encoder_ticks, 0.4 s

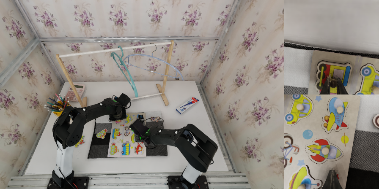R joints 49 96 45 -13 19 34, 271 -72 26, 53 11 -84, 19 -98 -1, 0. L joints -36 119 86 -43 -14 -43, 384 82 32, 33 7 -94, 17 -99 -2, 12. Camera -134 -65 875, 65 -1 -76, -1 -100 1
2609,3137,2565,1896,2260,2440,0,1640,3405,3023,1560,1887,1559,12

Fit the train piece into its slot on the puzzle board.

2609,3145,2560,1873,2246,2446,0,1641,3408,3023,1561,1886,1559,26
